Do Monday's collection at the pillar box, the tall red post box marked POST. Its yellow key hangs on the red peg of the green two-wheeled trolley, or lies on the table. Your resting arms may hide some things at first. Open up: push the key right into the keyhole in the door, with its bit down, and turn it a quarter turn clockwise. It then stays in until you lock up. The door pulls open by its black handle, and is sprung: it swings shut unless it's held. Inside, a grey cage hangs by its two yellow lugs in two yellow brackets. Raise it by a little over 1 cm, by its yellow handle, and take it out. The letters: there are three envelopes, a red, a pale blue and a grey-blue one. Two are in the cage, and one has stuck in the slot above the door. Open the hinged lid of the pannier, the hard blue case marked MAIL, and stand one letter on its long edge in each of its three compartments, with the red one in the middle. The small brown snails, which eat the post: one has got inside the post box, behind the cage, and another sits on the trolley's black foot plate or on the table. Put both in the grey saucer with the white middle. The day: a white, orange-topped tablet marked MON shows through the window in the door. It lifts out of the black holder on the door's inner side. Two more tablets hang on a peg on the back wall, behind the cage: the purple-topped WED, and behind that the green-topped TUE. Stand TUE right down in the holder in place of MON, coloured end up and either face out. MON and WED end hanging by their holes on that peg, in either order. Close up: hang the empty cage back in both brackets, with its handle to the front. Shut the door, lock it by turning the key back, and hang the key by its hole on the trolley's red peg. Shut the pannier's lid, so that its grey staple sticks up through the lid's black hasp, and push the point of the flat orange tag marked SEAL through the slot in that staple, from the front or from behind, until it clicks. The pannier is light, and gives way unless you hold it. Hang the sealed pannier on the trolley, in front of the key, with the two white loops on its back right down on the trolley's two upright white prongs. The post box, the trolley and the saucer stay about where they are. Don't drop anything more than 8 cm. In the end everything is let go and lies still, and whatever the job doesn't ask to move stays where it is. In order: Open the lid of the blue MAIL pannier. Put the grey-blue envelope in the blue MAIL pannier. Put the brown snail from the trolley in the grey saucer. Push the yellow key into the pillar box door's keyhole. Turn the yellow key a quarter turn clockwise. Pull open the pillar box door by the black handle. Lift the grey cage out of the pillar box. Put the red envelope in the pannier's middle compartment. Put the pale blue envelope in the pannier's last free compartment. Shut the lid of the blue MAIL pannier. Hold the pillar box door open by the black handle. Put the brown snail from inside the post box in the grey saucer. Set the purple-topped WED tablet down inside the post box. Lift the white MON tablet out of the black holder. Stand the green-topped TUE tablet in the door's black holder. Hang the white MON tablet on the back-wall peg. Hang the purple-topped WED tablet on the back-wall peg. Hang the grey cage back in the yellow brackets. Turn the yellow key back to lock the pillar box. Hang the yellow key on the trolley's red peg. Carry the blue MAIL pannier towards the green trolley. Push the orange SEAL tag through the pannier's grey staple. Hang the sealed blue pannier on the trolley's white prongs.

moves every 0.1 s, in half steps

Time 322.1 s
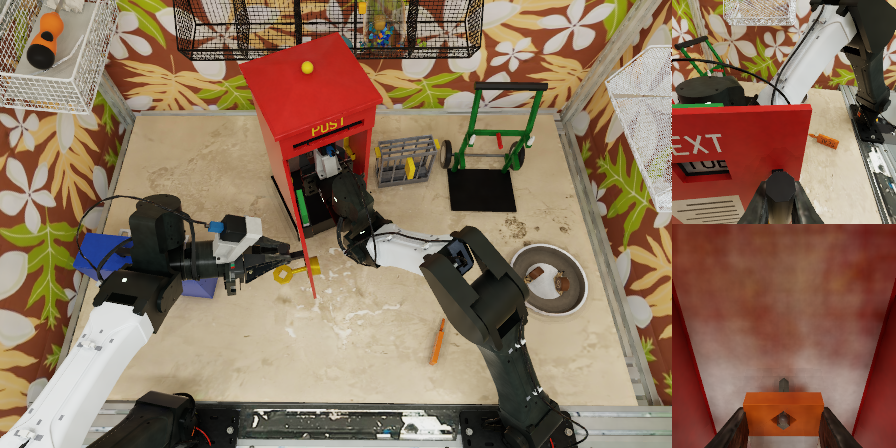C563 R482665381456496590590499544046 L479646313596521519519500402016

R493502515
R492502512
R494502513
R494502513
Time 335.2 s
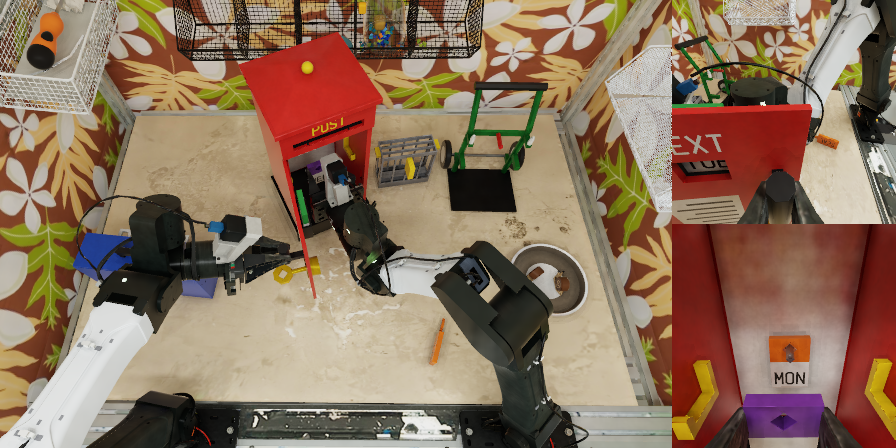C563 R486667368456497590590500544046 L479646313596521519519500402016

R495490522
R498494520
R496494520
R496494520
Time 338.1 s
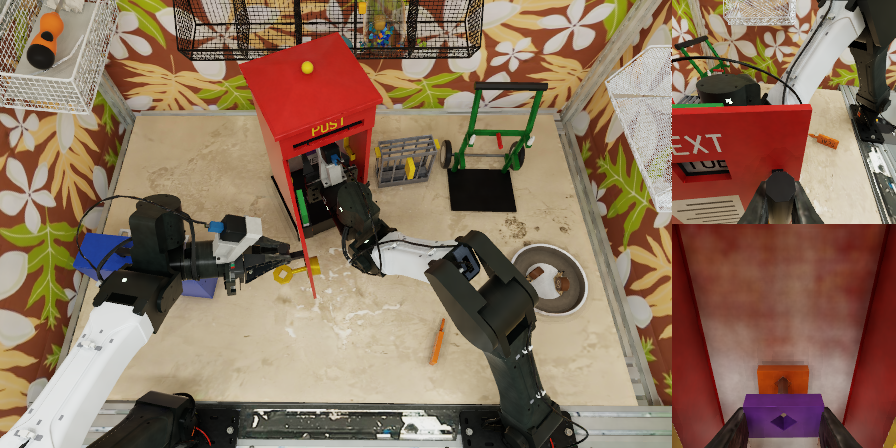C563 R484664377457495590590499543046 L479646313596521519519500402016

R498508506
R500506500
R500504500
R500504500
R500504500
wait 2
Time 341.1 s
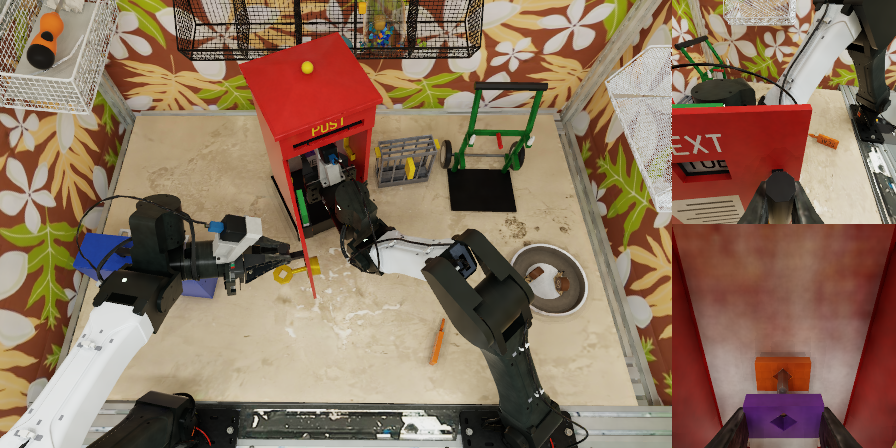C563 R484669377457499590590498543046 L479646313596521519519500402016

R514486469499502502500
R513464473504502508500
R510454470506500508500
R508456469506502508500
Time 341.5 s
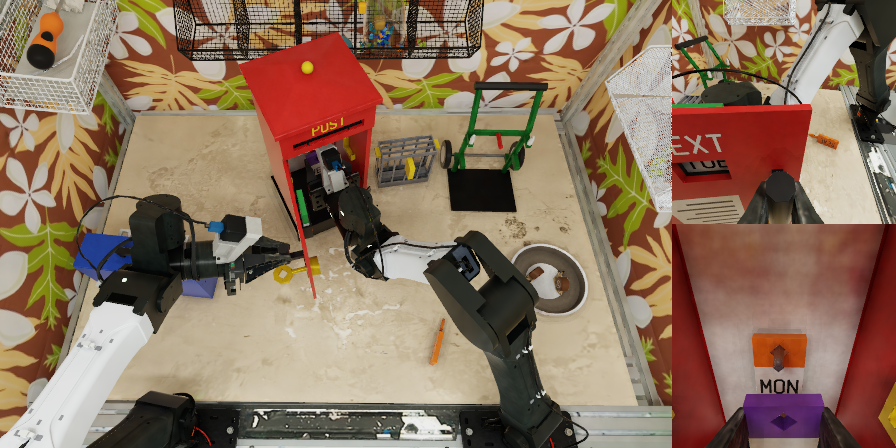C563 R486671375457502590590497543046 L479646313596521519519500402016

R508462469504502508500
R505464472504502508500
R505462478505502510500
R505462485505502510500
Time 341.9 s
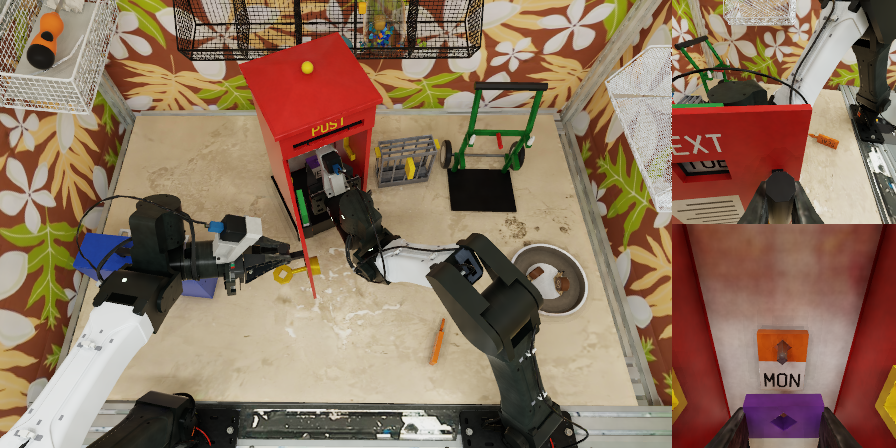C563 R486671373456502590590497544046 L479646313596521519519500402016

R505462485506502508500
R505462485506502508500
R505462485506502508500
R505462485506502508500
R505462485506502508500
R505462485506502508500
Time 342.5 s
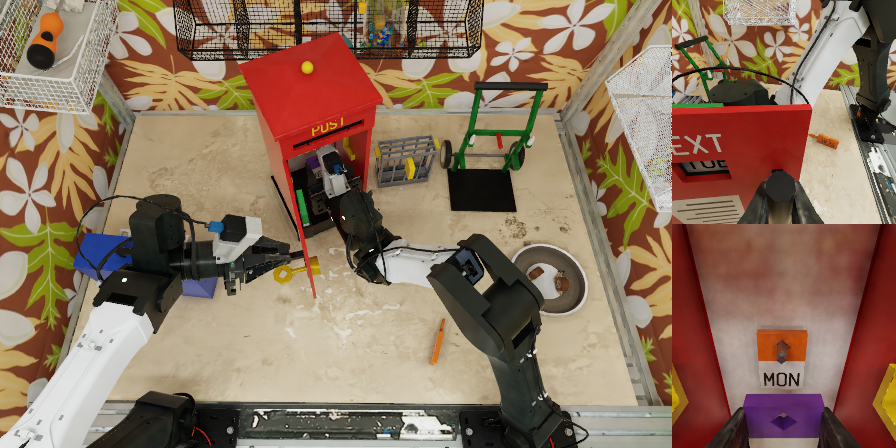C563 R486670373457502590590497543046 L479646313596521519519500402016

R502464488506502508500
R501474492505502506500
R501492496
R502504501
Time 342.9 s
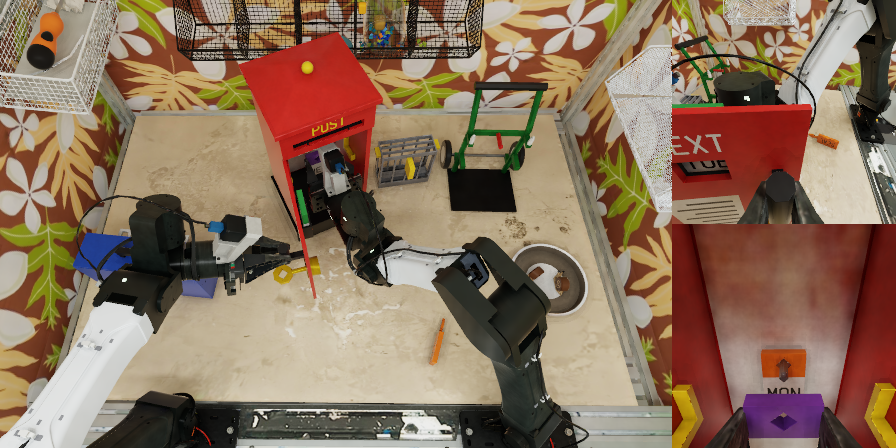C563 R486665372457498590590499543046 L479646313596521519519500402016

R502508501
R500508500
R500506500
R500508500
R500508500
R500508500
R500506500
R500506500
R500506500
R500508500
R500506500
R500506500
R498506508
R495506515
R494506513
R492506518
R492512525
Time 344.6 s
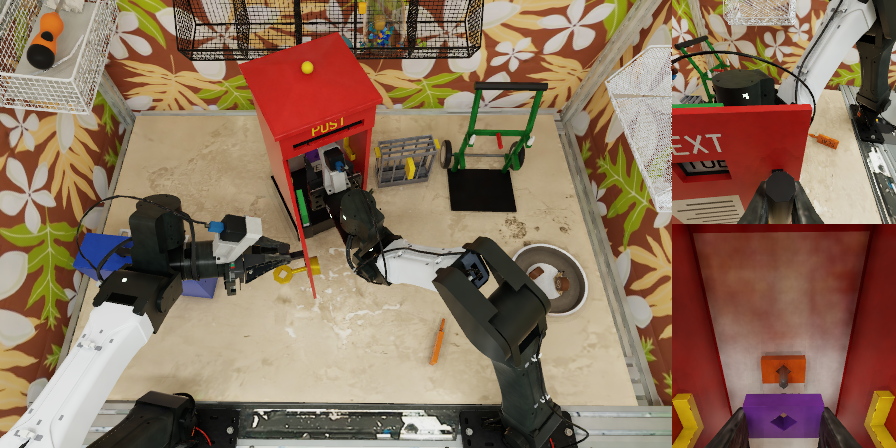C563 R486663372458496590591500542046 L479646313596521519519500402016

R491516527
R491526529
R489538528494498494500
R489546528492498493500
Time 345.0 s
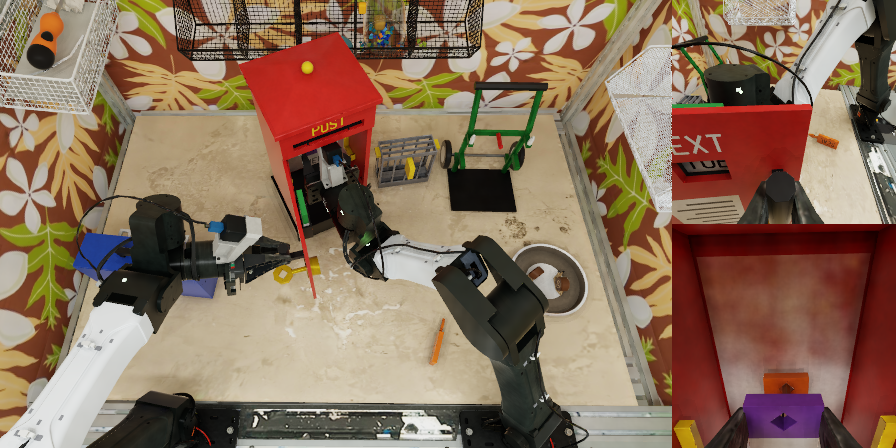C563 R484660374458494590591501542046 L479646313596521519519500402016

R494544525492498493500
R496540520494498494500
R497540516494498494500
R495540515494498494500
R495540515494498494500
R495540515494498494500
R495540515494498494500
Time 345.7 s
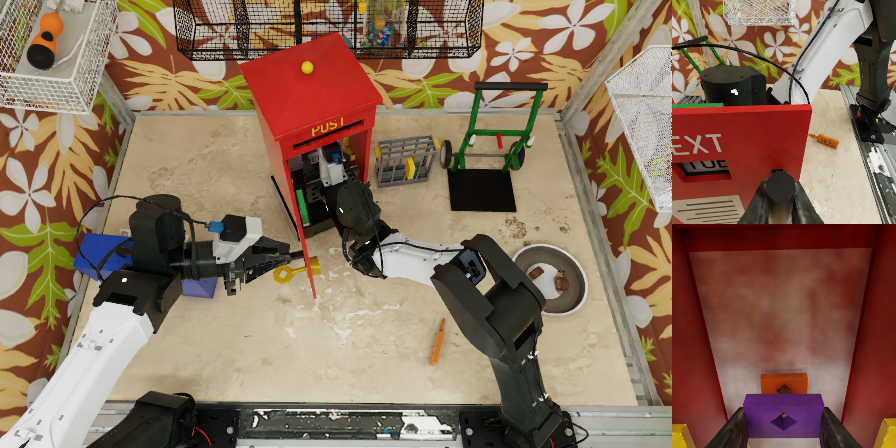C563 R484661375458494591591501542046 L479646313596521519519500402016

R495538515494498494500
R496534513494498494500
R498522508495498496500
R497508503
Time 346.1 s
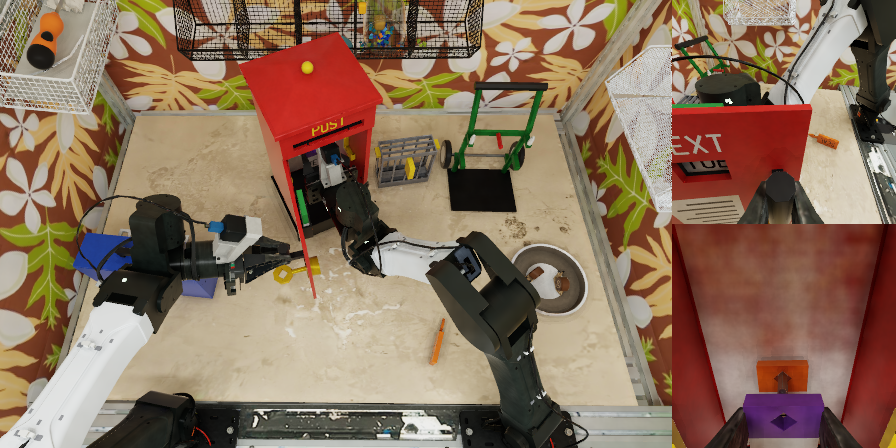C563 R484665376458497591591500542046 L479646313596521519519500402016

R497504503
R499504504
R499504504
R499504504
R499504504
R499504504
R499504504
R499506504
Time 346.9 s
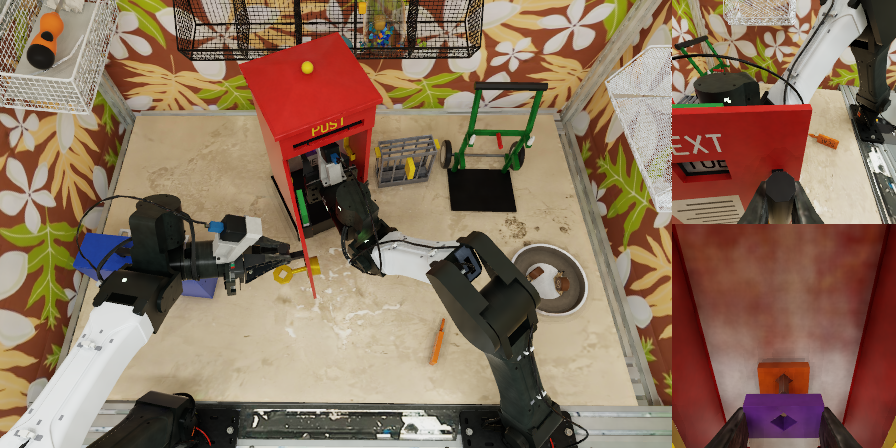C563 R484665377457497590590500543046 L479646313596521519519500402016

R499506502
R500508500
R500506500
R500504500
R500504500
R500504500
R498504506
R494504511
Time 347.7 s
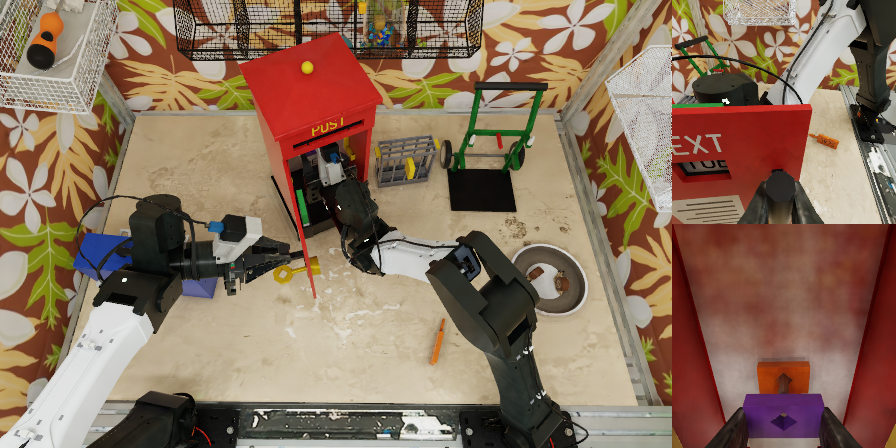C563 R484665377457498590590500543046 L479646313596521519519500402016

R494504511
R494504511
R494504513
R496502511
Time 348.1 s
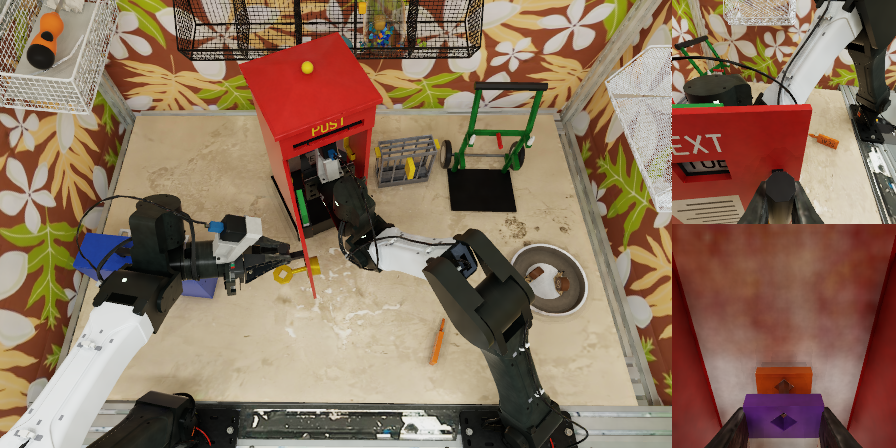C563 R482665379457498590590500543046 L479646313596521519519500402016

R496502513
R494504513
R494504513
R494504513
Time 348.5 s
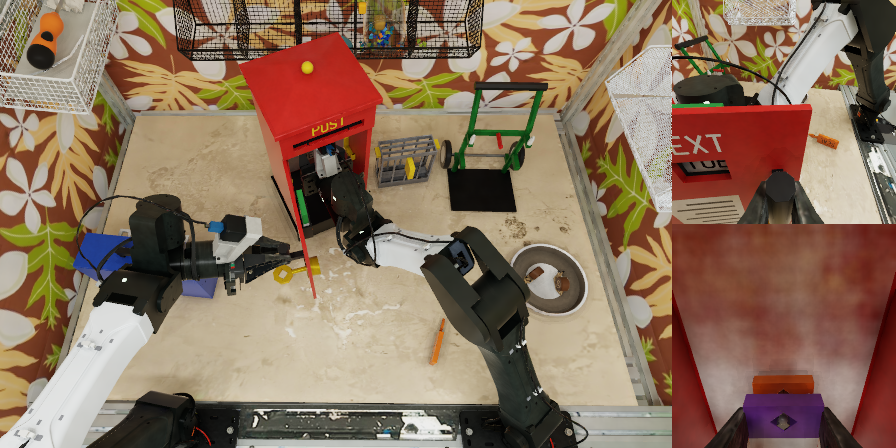C563 R482665381457498590590500543046 L479646313596521519519500402016

R494504513
R494502513
R496504507
R499506502
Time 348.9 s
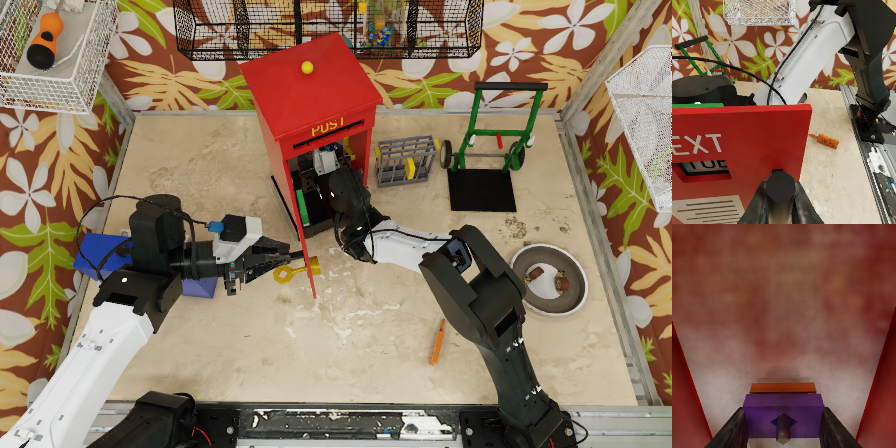C563 R481665383457498590590500543046 L479646313596521519519500402016

R500504500
hold
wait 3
R500502500501500498515
R500502500501500498515
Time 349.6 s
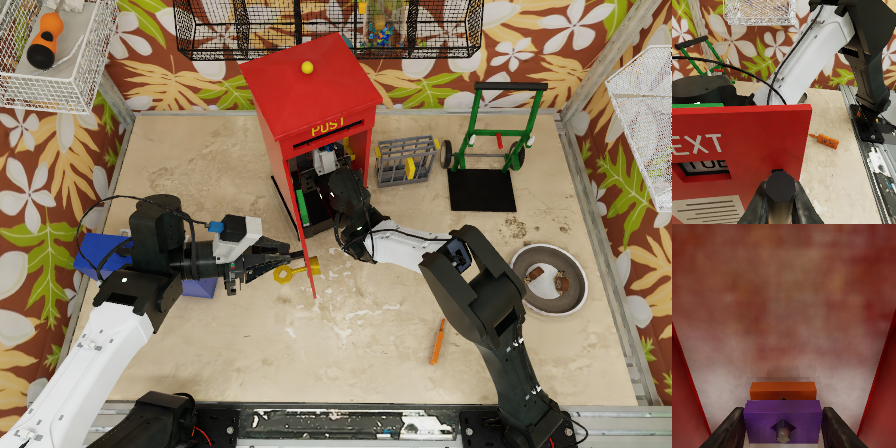C563 R481665383457498590590500543055 L479646313596521519519500402016

R500504500501500498510
hold
hold
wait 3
R510510474499500497500
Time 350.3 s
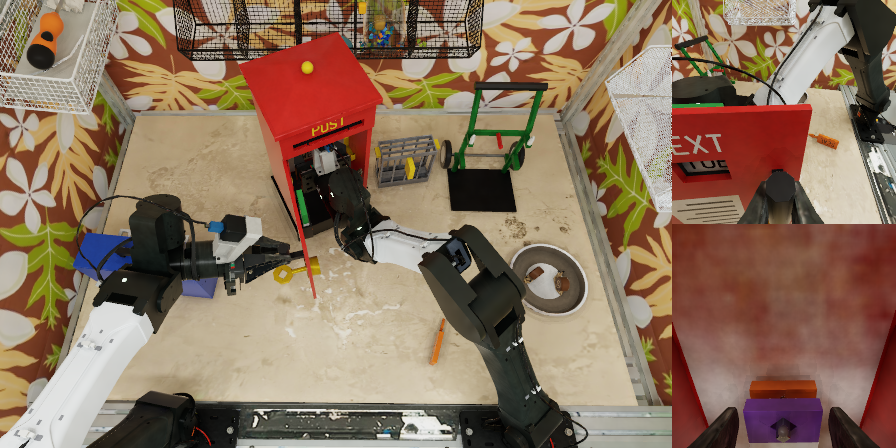C563 R481666383457498590590500543060 L479646313596521519519500402016

R519516447497500497500
R535524417495500496500
R546500401498500499500
R549466387505500506500
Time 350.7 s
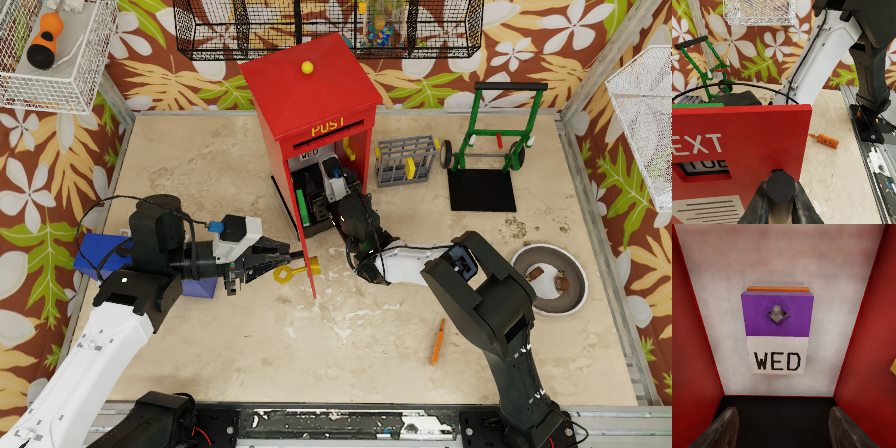C563 R488680372456510589590496544060 L479646313596521519519500402016

R554452385508502509500
R576464400503508509500
R596480422499514508500
R625492469496524505500
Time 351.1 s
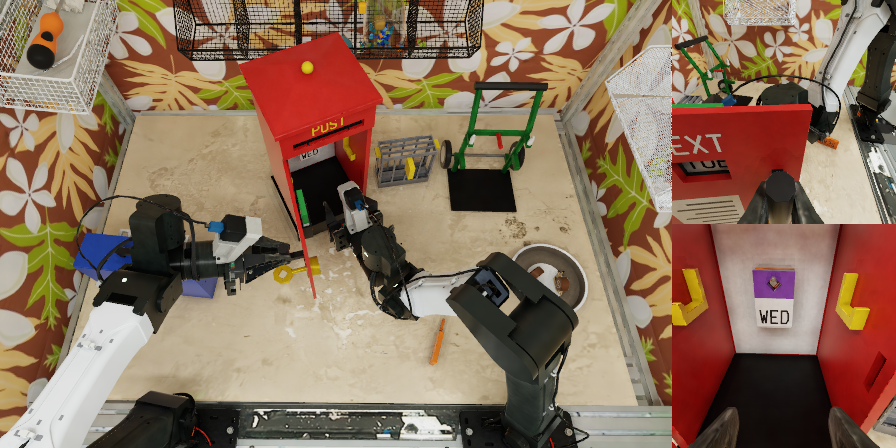C563 R499680356457514589590496543060 L479646313596521519519500402016

R646496509493530502500
R655500541493534502500
R653506547491532501500
R623516535489524501481
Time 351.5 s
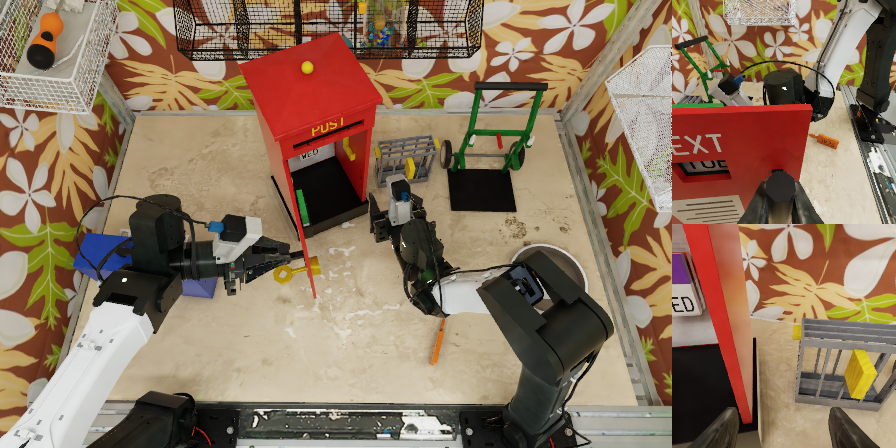C563 R524683363475518595597497526056 L479646313596521519519500402016

R600520523487516500481
R572514512491510503489
R556512507492508504500
R530504497495504503500
